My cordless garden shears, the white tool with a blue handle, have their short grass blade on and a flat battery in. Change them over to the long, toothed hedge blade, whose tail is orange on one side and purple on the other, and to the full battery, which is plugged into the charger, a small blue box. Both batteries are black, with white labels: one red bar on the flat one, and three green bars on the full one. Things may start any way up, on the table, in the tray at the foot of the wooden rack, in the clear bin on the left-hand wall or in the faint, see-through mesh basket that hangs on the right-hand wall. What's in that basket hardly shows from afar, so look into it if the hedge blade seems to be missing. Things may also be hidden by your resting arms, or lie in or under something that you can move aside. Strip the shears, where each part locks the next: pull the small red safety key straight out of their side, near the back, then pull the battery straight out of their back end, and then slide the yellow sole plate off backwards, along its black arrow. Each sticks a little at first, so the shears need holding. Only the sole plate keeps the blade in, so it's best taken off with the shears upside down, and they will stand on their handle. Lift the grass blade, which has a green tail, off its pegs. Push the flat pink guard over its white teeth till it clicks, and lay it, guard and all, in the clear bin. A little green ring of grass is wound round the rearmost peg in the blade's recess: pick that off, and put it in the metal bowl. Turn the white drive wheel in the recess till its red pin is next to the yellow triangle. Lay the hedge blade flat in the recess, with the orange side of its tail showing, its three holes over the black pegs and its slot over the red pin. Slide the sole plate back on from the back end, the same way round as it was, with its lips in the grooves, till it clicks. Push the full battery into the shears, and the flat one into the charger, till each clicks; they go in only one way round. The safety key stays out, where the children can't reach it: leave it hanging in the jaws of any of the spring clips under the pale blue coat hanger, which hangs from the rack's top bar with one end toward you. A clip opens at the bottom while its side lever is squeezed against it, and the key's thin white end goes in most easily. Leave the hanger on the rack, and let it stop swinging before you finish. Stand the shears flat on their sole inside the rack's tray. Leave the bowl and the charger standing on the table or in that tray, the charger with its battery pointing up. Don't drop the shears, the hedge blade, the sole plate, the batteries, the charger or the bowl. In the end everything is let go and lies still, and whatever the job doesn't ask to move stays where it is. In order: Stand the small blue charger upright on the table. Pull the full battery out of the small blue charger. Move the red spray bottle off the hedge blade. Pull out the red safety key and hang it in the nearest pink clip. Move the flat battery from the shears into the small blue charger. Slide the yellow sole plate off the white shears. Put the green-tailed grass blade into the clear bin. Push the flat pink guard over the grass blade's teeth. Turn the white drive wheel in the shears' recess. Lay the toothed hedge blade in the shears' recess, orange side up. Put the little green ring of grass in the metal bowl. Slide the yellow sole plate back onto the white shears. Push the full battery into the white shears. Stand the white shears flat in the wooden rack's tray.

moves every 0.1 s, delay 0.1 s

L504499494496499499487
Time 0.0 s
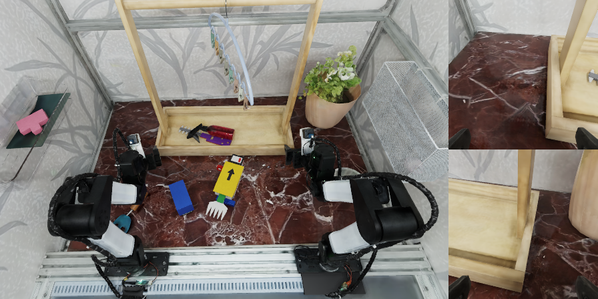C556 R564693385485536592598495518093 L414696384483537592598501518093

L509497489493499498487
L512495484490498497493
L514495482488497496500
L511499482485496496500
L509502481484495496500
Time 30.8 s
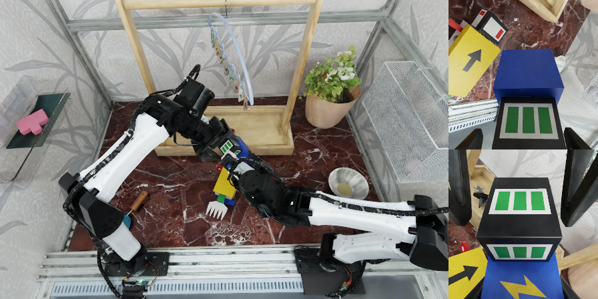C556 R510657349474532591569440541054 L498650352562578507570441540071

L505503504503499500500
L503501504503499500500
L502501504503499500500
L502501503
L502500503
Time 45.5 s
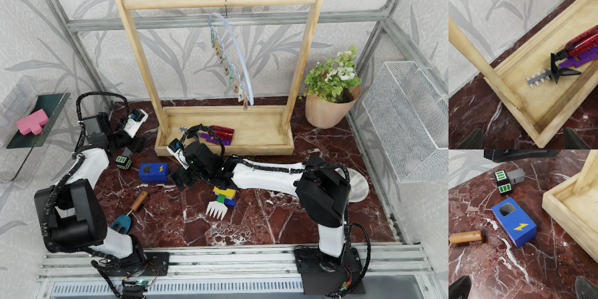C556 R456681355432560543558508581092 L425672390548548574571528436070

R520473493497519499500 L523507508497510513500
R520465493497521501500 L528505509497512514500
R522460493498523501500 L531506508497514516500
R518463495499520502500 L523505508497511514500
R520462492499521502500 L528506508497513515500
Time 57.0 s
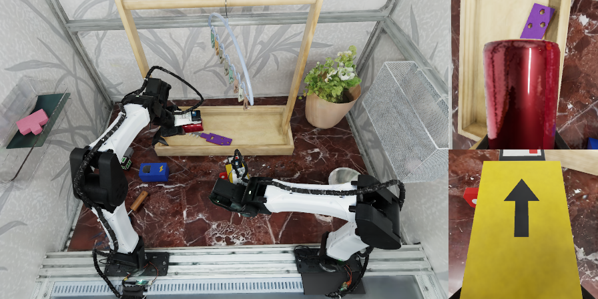C556 R510691336496583556597491521073 L454677394533586538510537408043

R485484508506485513490 L471478490504487496490
R483483508506485514490 L472477489504487496490
R482483508506484514490 L471478487503487496490
R483483509505482515490 L464478483502485495490
R482483508505485515490 L471481487502488496490
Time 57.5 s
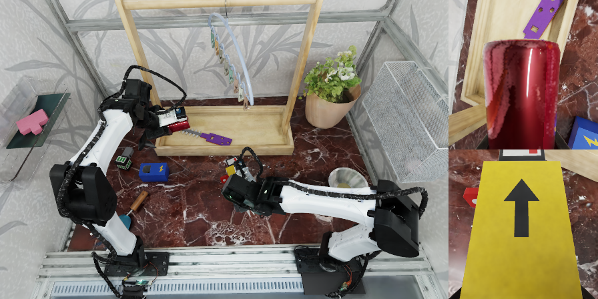C556 R514691336488584553593490536073 L442670389530584545525538411043

R481483507505483515490 L472480486502488496490
R480483506505482515490 L472481485502488496490
R481483505505480516490 L465479482502485495490
R478483504504483515490 L472482485502488496490
R478483504504481515490 L472484487502488497490
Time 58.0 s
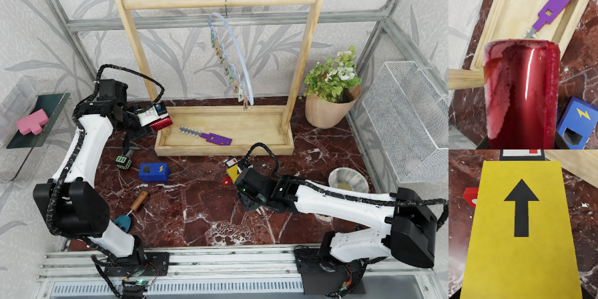C556 R518691337479584550586491550073 L430662384526582550541538417043

R478484504504480515490 L469486489501487497490
R480484504504478516490 L460485489501485496490
R478484502504481516490 L469485492502488497490
R478484501504479515490 L472491503503490499490
R478484501504477515490 L472498514503492500490
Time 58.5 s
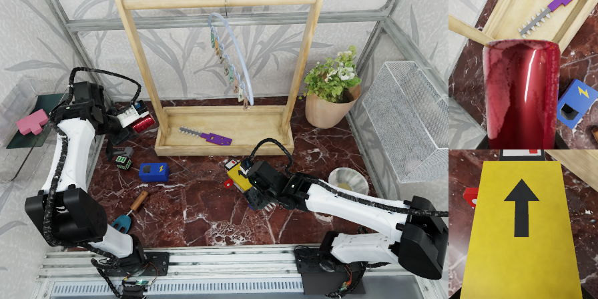C556 R521691338472585545578493562073 L417659379521583552554534424043

R480484501504475515490 L466505521503492501490
R480485500504474515490 L466516529501493502490
R480485499504473515490 L474523534501497504490
R480485499504473515490 L479525538502499505490
R478485498504477515490 L483514531504500506490
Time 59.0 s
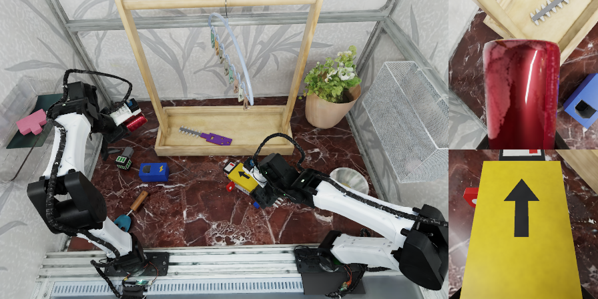C556 R524691340464585537566495575073 L408666385518585550560530426043

R479485496504476515490 L483513532505500507490
R481485495504475515490 L483514535505501508490
R482485494503473515490 L482520541504501509490
R480485494503477515490 L485518533503501508490
R480485493503476514490 L484519532502500508490
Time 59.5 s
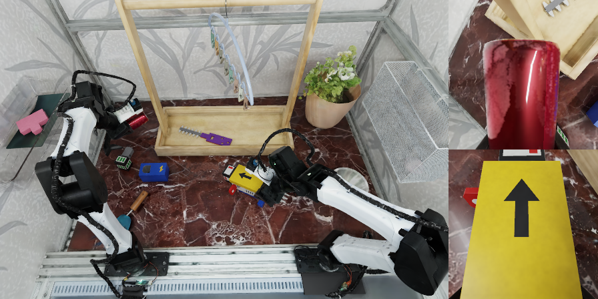C556 R526691341457585530552496585073 L404676396516586548558531424043

R482485493503475514490 L484518533503501508490
R483485493502473514490 L482521539503501508490
R481485493501476514490 L485519531502501507490
R481485493501475514490 L485521530501501507490
R482486493501475514490 L485521532502501508490
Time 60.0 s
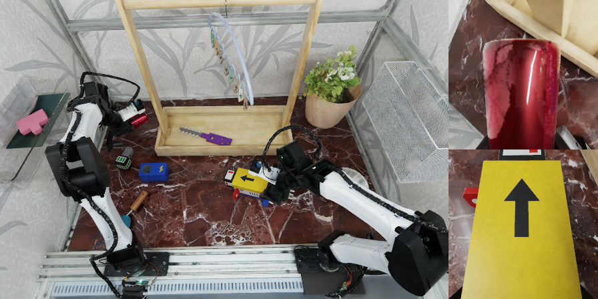C556 R529691341453585522537496593073 L400686405514588545555531423043

R484486492500473515490 L484524537502501508490
R482486492500477515490 L487521529501501507490
R482492491500478515490 L486523528500501507490
R481497491500479515490 L486522528501501507490
R482500491499480515490 L485522530501501507490
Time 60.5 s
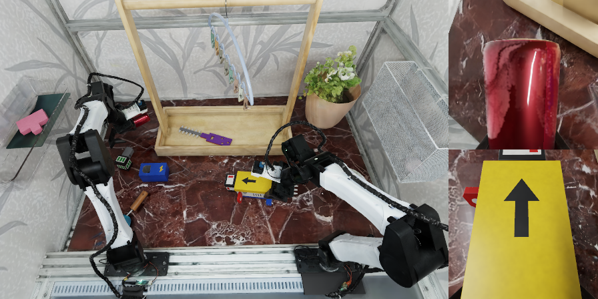C556 R531691341450585514520496598073 L396695416511589544552532421043

R482502489498482514490 L487524525500501507490
R482501488497485513490 L489522519499500506490
R482501487497488512490 L492519513499500505490
R482501487496490512490 L493516509500500505490
R483500487495491511490 L494514508500500504490
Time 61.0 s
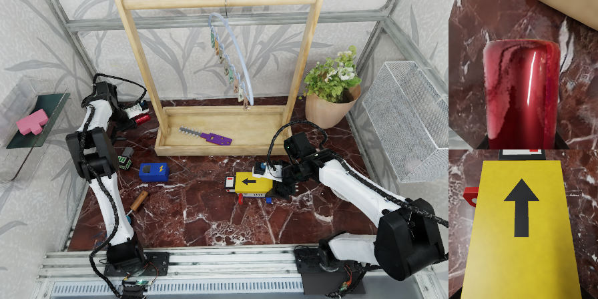C556 R531692343447584511511494599073 L394703423509590543550533420043

R483500486495492512490 L493513508501500504490
R483500486495492512490 L493513509501500504490
R484500487495493511490 L493513510501500504490
R486499488495494510490 L493512511502499504490
R488497490496496509490 L493510510502499504490
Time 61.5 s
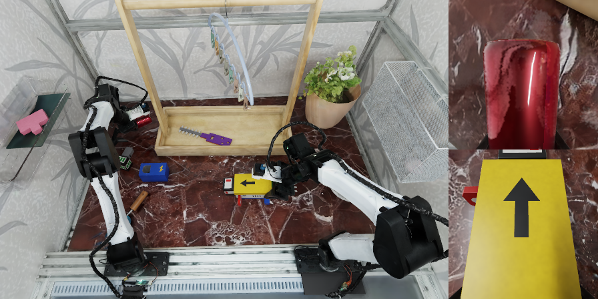C556 R529693342444582507507496600073 L393707424509591541549532419043

R490495492497497507490 L494507508502499504490
R492494494498498506490 L494505508502499504490
R493493497499498505490 L494504507502499504490
R494492499500499504490 L494504507502499504490
R495492501501499504490 L495504507502499504490
